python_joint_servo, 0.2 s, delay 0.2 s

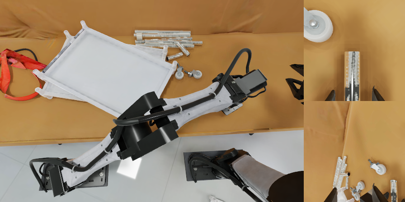R joints -59 72 56 -39 -45 33, 258 -447 197, 82 1 -58, -56 -22 -80, 42. L joints -67 150 131 -42 -1 -5, 244 -320 16, 21 -45 -87, -88 -47 3, 45. Camera 50 0 556, 36 -4 -93, -5 -100 2
right.servo_j([-1.029, 1.257, 0.970, -0.673, -0.778, 0.582])
right.gripper.move(0.042)
left.servo_j([-1.174, 2.610, 2.291, -0.737, -0.012, -0.094])
left.gripper.move(0.045)

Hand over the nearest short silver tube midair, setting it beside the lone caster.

left.servo_j([-1.171, 2.562, 2.408, -0.895, -0.015, -0.096])
